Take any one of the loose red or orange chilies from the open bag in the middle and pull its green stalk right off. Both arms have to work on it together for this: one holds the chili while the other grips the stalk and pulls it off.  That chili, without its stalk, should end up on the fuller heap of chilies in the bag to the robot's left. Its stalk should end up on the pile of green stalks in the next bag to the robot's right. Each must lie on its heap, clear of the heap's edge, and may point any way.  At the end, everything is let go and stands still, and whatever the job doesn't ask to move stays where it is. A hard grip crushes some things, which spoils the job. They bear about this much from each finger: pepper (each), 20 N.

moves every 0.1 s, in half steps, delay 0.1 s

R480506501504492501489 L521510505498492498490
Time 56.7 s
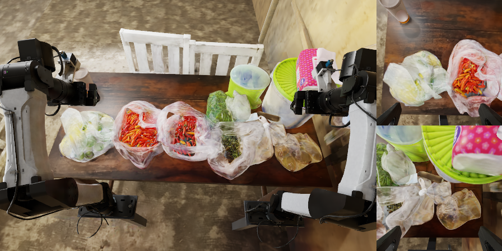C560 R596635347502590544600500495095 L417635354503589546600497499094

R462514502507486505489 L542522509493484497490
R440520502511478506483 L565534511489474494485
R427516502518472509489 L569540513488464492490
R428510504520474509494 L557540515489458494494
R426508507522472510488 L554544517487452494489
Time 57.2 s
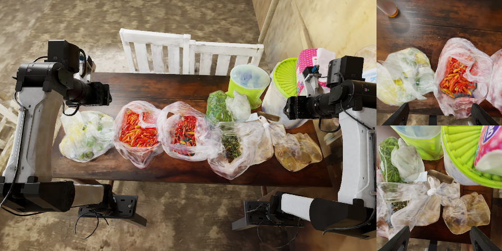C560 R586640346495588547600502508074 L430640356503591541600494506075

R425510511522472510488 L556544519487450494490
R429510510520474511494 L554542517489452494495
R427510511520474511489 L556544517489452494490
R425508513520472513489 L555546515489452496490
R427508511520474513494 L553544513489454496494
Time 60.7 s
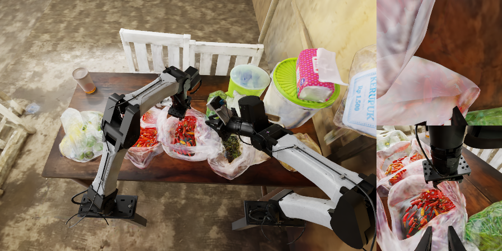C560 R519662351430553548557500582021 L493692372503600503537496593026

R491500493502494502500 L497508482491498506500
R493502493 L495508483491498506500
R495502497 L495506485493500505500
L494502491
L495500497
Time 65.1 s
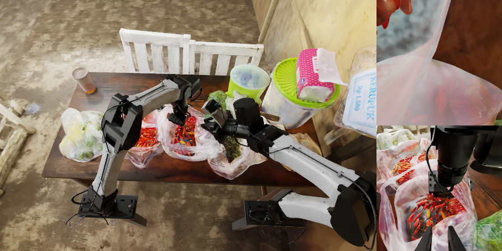C560 R513663348427553544552500586021 L494698365505600493543504590010

R464486504505502507500 L496372476488508464500
R466488504505502507500 L491368469490508465500
R470488505505502507500 L489376461490508467500
R475484506505504507500 L492398465493506473500
R479482508505504507500 L492418465494506477500
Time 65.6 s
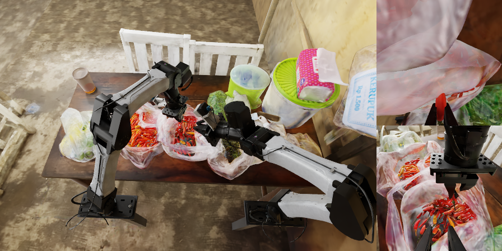C560 R507664346426551543550500586021 L493681361522596484547504588010

R481482509505504507500 L492432465495504481500
R483482509505504507500 L490440467497504482500
R486482511505504507500 L487446470497502484500
R488482510505502507500 L485454474498502486500
R488482510505502505500 L486458478498500488500
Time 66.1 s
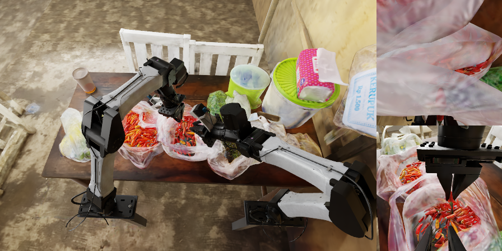C560 R504664346425550544551500586021 L492675357529594480549503587010

R487484508503502506500 L488460478498500488500
R487482506503502506500 L488460478500500488500
R487480508505502507500 L488458478500500488500
R490478510505502507500 L489460484502500489500
R492480512505502505500 L490464490503500491500
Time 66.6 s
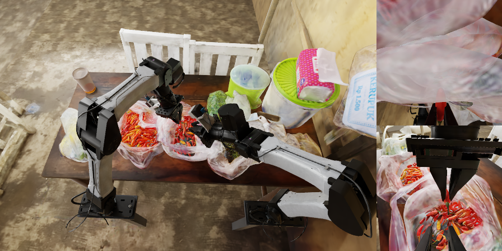C560 R503664345425550543550500587021 L491673354533592478550503586010

R494482511503502506500 L490472491
R495482509503502506500 L490474491
R495482509503502506500 L491474493
R495482507505502505500 L491474493
R497486507 L491474493
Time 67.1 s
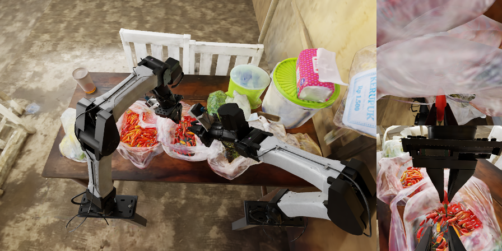C560 R502663346424548544551500586021 L491671354534591478550502586010

R499492504 L495482495
L497494496
hold
L500506500
L500506502
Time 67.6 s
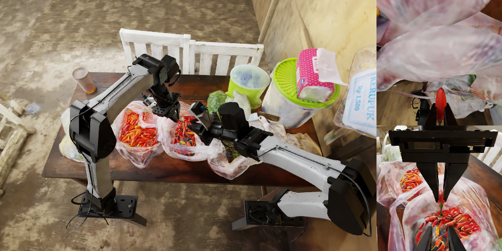C560 R502662347424547545551500586021 L490668353536591479550500587010

L500504502
L500504502
L500504502
L500504502
L502504502
L500504502
L500504502
R491502506 L500504502
R482504513 L500504502
R473510519 L500504502
R469516520
R474516515
R482510511
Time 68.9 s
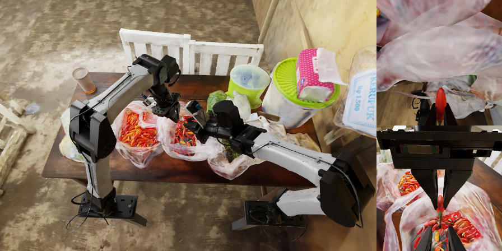C560 R498664349424548545551500586021 L490668353536591479550500587010

R489502508500502502495
R493498505500502502495
R494500503500500500493
R496502503500500500493
R498506500498500498494
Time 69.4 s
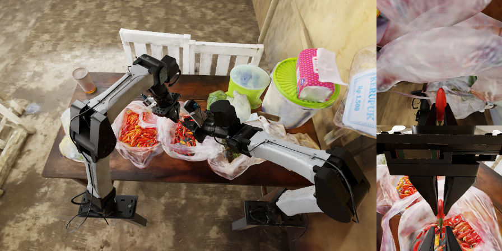C560 R496663350424547545551500586011 L490669353535591479550501587010

R498506500498500498495
R500506500498500498495
R500504498498500500495
R500504498
R500504498
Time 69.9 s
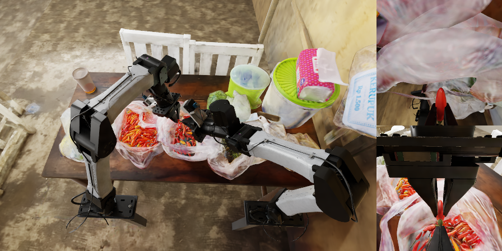C560 R496663351424547545551500586002 L490669353536591479550501587010

R502504498
R506502497500500498506
R509500494 L498500500
R515498491 L496502503
R520496488 L494502503
R524494486 L493502505
R524494486 L493502505
R524494484 L491504506
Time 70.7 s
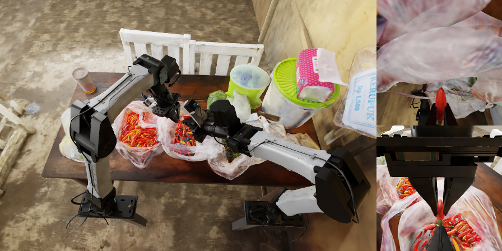C560 R497663350425547546552500586002 L490669353536591478550501586010

R525494481 L489506506
R527500481 L492506503
R526504483 L494502503
R520506486 L495502505
R516508489 L497500505
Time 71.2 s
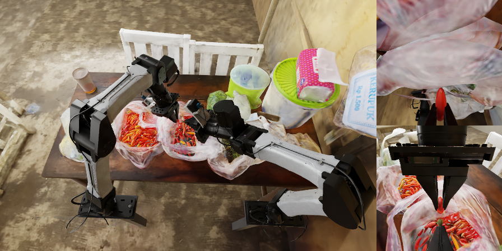C560 R499660349424546546552500585002 L489669353536591478550501587010

R514510489 L496500503
R514508489 L496500503
R514508489 L496500503
R512506490 L496500503
R507502493
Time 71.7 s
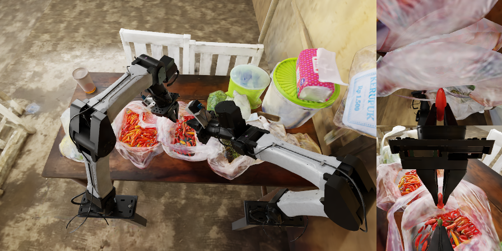C560 R501662348425547546552500586002 L489670354536591478550501587010

hold
hold
hold
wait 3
R526500496498508498500 L482500501505506503500
R553502489493514495500 L462500500507514507500
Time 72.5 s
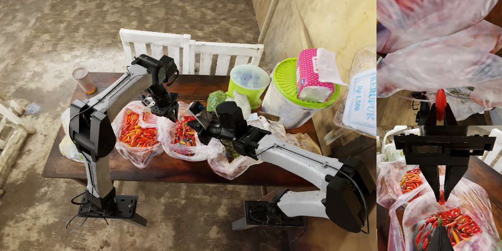C560 R501662347425548545551500586002 L488670354535591479551501586010

R576504483490522491500 L441504500510520512500
R588508483488526490500 L430502496513524514500
R590520483486530488500 L425500490515528514500
R595536484481532485500 L425496487516530513500
R593544484481532483500 L425494488518530513500
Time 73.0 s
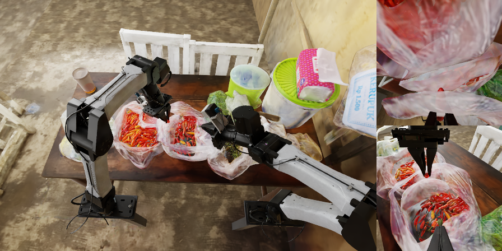C560 R517661343432552552561501579002 L477674355526594480561501580010

R593548484481532483500 L428498492518530513500
R591556484481532485500 L432508495518530513500
R587562487481532485500 L435516499520530513500
R585566487481532485500 L440520502522530512500
R574572493481532485500 L446524507524532512500
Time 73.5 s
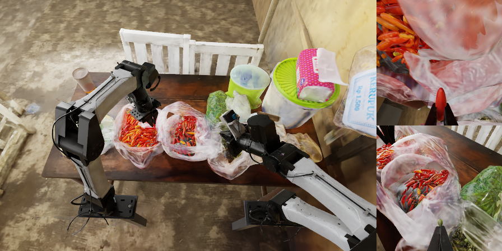C560 R534669340447562558575502567002 L463679353514597482573502569010

R566578495484530487500 L453528512526532512500
R557578498484530489500 L460530513524530510500
R541556501488524492500 L470520515521522506500
R528540509495522493500 L479514518521518506500
R519534515497520494500 L485510519521516505500
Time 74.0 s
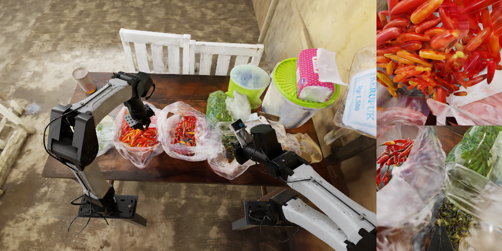C560 R544683337460571558583502556002 L456687353506599488582502557010

R517538515497520494500 L488510514519516505500
R513536514497518496500 L490508512517514503500
R509524515500516498500 L492504512517512503500
R507516515502514498500 L494500511515510504500
R505514515502512498500 L494496511515508504500
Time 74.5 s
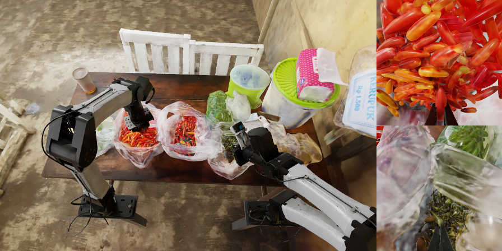C560 R547690338467574558587500549002 L454691354502600492586502551010

R504516511502510498500 L496496511514506502500
R504518511500510498500 L495498507513506502500
R504518510500510498500 L497496507513506502500
R502512510500508498500 L497492509511506502500
R499506508502506500500 L497492509511504502500
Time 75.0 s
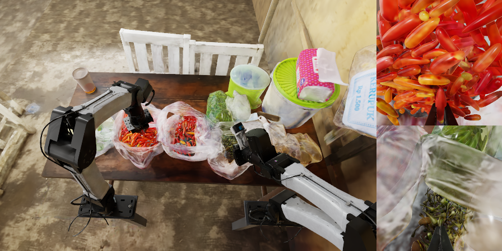C560 R548693339470575558589500546002 L453693354501600495588501548010

R499502508502506500500 L497492509509504503500
R499502508 L497492507509502503500
R499502506 L497492507509502503500
R499502506 L499492506509502503500
R501500506 L501492504506502501500
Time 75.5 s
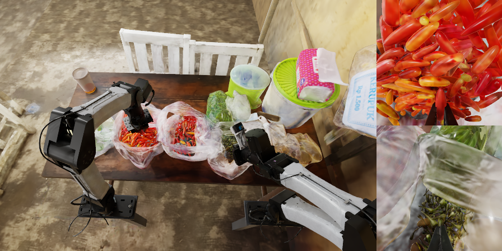C560 R548693339471575559590500545002 L453693355500600497588501548010

R501500504 L502494502
L502496498
L504498497
L501500496
L501500496
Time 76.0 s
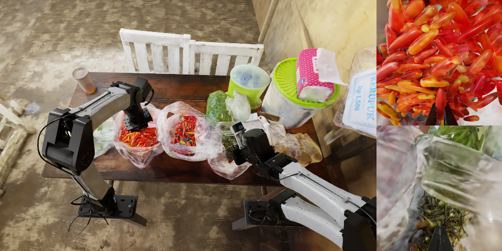C560 R548693340472575560590499543002 L452692356500600499588501547010

L501500496
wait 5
R500500500500500500514 L502500498498500498510
R500498500500500500511 L502500498498500498510
R500500500500500500506 L502500498498500498507
hold
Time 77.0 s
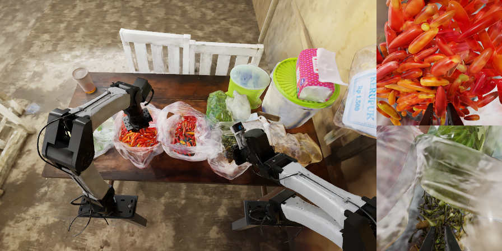C560 R548693340472575560590499543013 L452692355500600499588500547019

hold
hold
R500482500 L500484502
R500466500 L500468502
R503426495 L498432498
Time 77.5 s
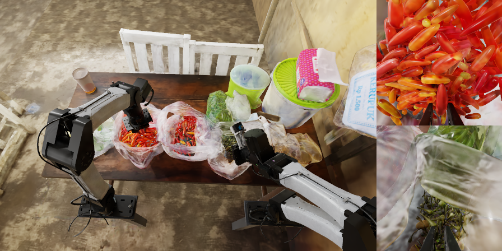C560 R548693339473576559590499543013 L452691354500600497588501547019

R505388493 L495398495
R514370477 L484380480
R524380461 L476378464
R533412444491500493500 L469400449
R538436439486500492500 L464418443492498503500
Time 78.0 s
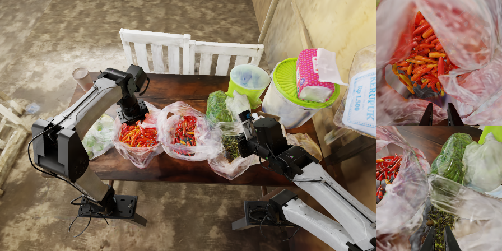C560 R549667338469570565590500543013 L451670352502600502589497546019

R530470450486500492500 L473452458492498503500
R523492466488500492500 L481476475494498503500
R515506479491500493500 L490490491
R510502488493500497500 L494496501
R507496493 L495496505
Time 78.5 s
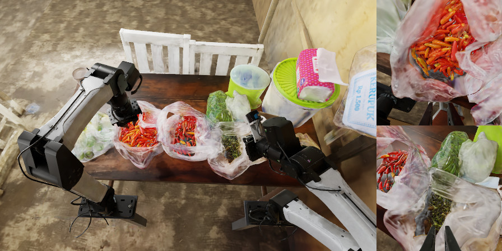C560 R552663333471574561590499543013 L448665346500600498589501546019

R503492495 L497496507
R502490498 L497496509
R500492500 L499496506
R500496500 L499498506
hold
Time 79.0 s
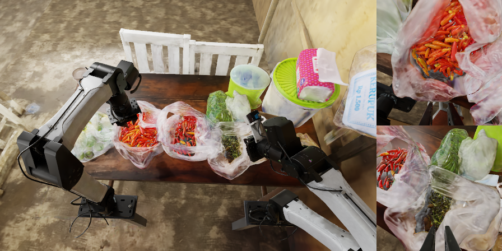C560 R552663332472575560590499543013 L448664346501600499588500547019

hold
hold
hold
hold
hold
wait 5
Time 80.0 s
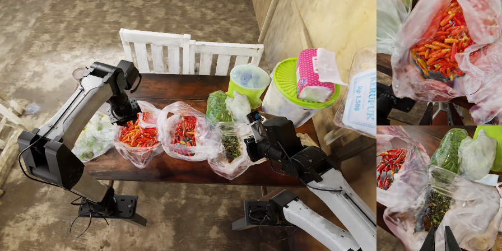C560 R552663332472575560590499543013 L448664347501600499588500547019

hold
hold
hold
